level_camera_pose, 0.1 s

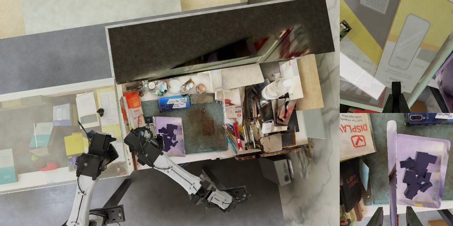R -75 1142 -67, 4 98 17, 99 -5 8, 30. L -260 1086 -126, 0 100 1, 85 -1 52, 8. Camera 1298, 0 100 4, 100 0 0
R481786233504598517599495508030 L435771218500600501585499552008

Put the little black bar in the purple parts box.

R482785235504598521600495507030 L435771218500600502585499552000
